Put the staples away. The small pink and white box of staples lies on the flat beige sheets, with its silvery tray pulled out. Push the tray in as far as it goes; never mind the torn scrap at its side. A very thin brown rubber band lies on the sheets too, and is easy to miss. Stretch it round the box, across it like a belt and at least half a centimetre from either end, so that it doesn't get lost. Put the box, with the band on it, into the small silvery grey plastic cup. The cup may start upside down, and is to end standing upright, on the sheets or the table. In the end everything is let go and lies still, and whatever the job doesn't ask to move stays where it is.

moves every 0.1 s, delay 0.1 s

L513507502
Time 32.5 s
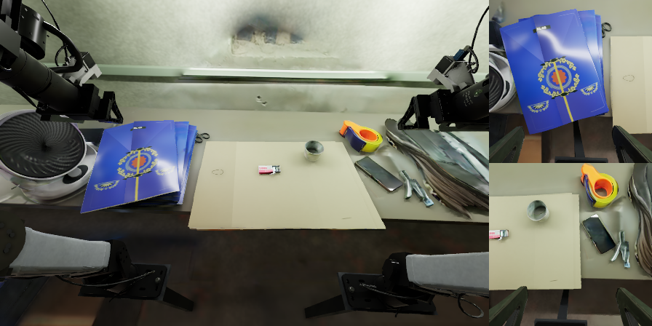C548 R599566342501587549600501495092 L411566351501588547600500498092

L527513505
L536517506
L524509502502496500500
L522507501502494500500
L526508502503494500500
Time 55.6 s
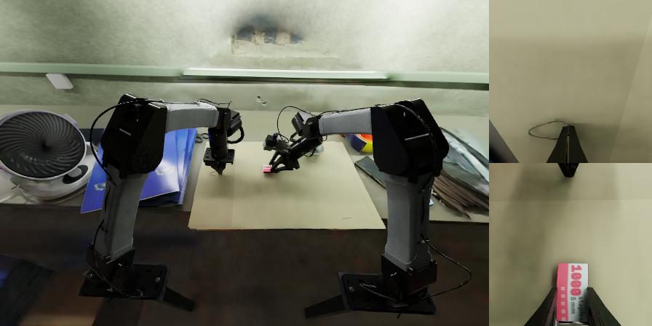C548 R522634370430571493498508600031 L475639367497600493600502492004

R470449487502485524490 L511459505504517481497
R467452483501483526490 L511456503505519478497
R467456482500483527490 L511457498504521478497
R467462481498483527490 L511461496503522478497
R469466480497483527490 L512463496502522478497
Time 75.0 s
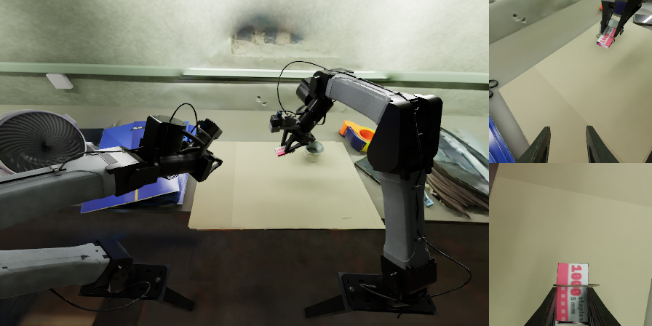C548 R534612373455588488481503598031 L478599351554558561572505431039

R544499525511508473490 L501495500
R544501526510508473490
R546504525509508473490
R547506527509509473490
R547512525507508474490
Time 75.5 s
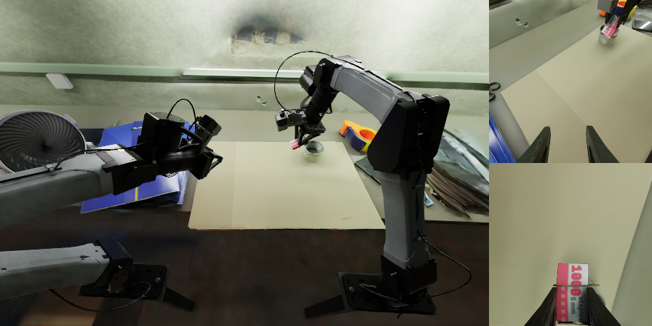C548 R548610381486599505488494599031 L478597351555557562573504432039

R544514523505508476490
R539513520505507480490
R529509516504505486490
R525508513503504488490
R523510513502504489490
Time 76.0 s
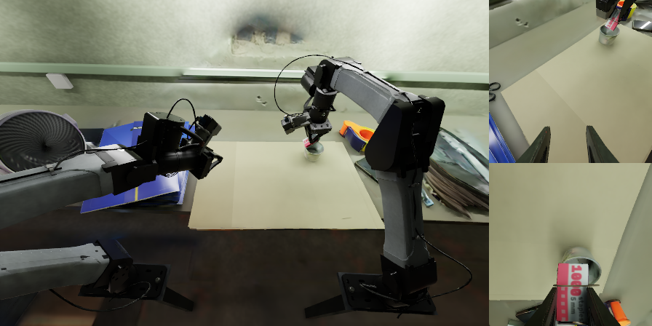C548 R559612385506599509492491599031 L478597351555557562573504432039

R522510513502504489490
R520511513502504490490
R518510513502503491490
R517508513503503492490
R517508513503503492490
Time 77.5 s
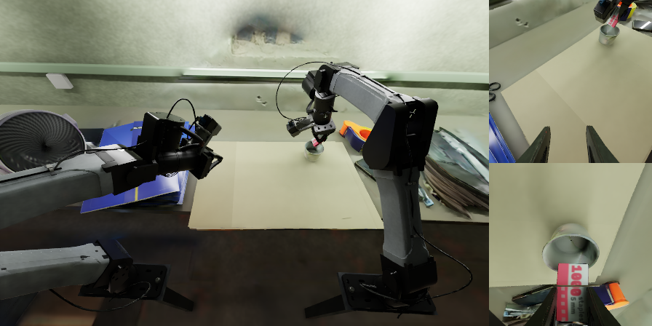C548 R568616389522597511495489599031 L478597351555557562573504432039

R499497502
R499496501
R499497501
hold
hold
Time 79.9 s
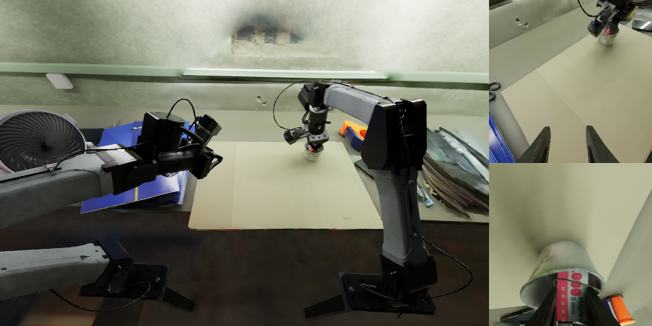C548 R568627393522596515496486599031 L478597351555557562573504432039

R498508492497499500490
R498508491497499500490
R498508491497499500490
R499506492497500500490
R498499499
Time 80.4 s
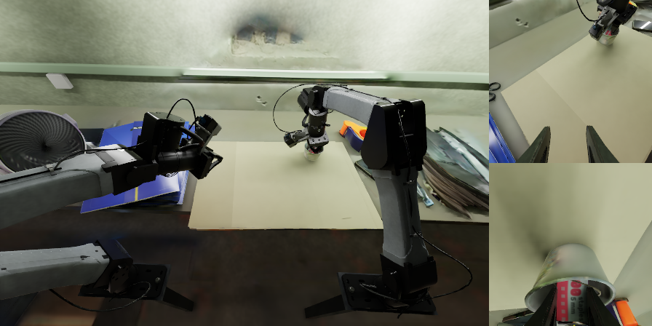C548 R568629391523597512496488599031 L478597351555557562573504432039

R498499499
R498499499500500501514
R499499499500500501511
R499498499500500501507
R499497501
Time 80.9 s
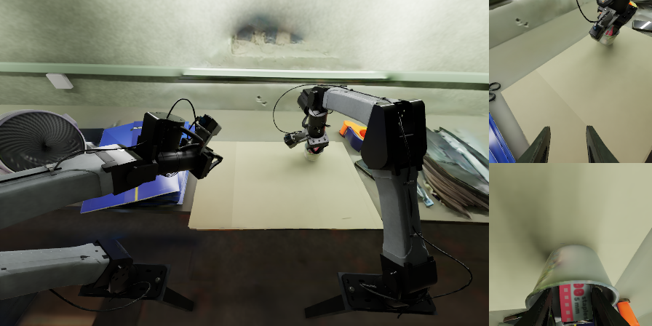C548 R568630390523597511496489599042 L478597351555557562573504432039

R499496501
R499497501
R499486501
R499476501
R497461503502500500508
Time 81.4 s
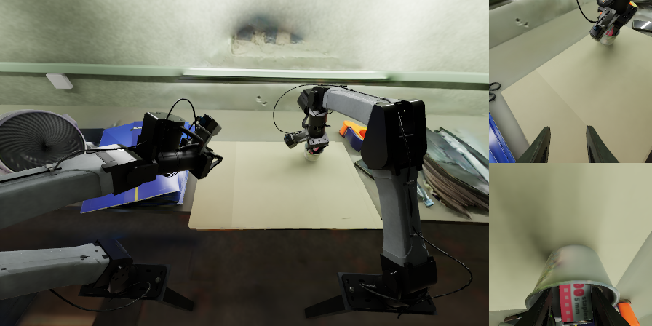C548 R568629389523597510496491599042 L478597351555557562573504432039

R494452506504500501508
R492449506505500501514
R489452504504499500511
R490473505503499500506
R492497507
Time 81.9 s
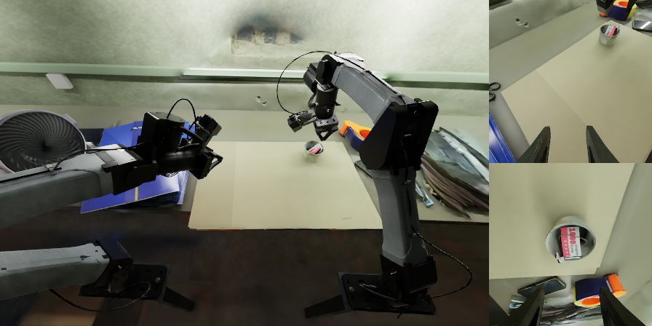C548 R566605389521597515496485599059 L478597351555557562573504432039

R497514504
R498516503497500498500
R498513503497500499500
R498509502
R498504502
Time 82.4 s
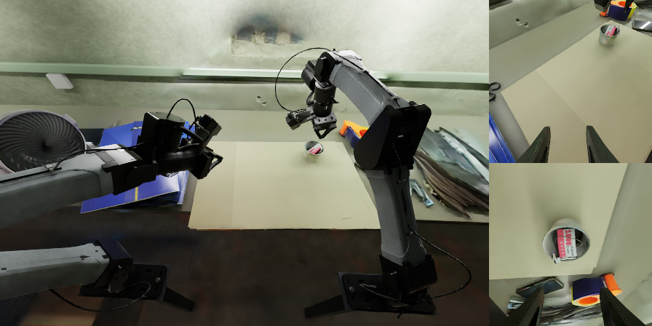C548 R566608390522597513496488599059 L478597351555557562573504432039

hold
R499498501
hold
hold
hold
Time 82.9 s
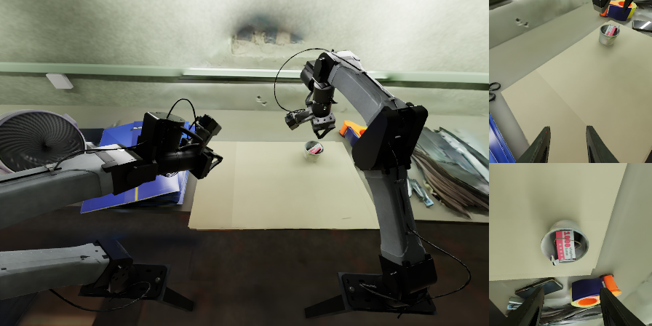C548 R565608390522597513496487599059 L478597351555557562573504432039

hold
hold
hold
hold
hold
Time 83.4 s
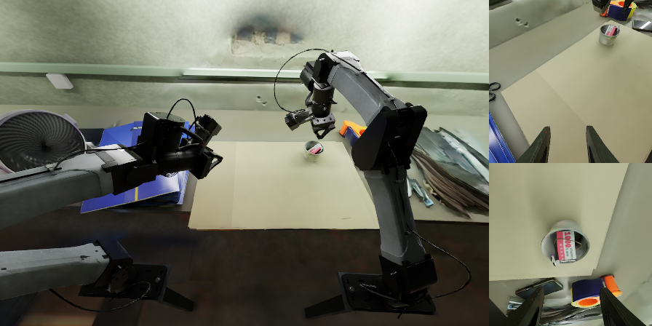C548 R565608390522597513496488599059 L478597351555557562573504432039

hold
hold
hold
hold
hold
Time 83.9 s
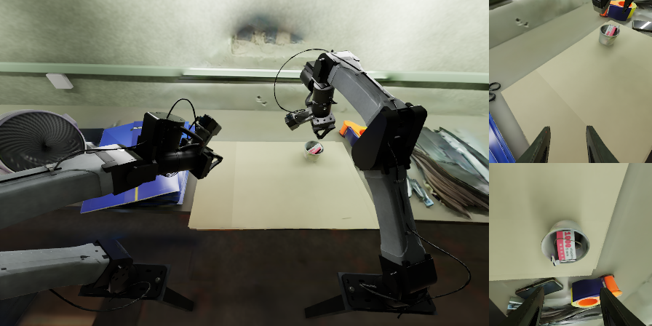C548 R565608390522597513496488599059 L478597351555557562573504432039

hold
hold
hold
hold
hold
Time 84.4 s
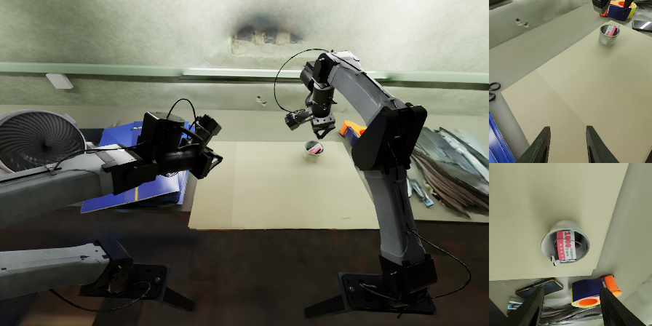C548 R565608390522597513496488599059 L478597351555557562573504432039

done
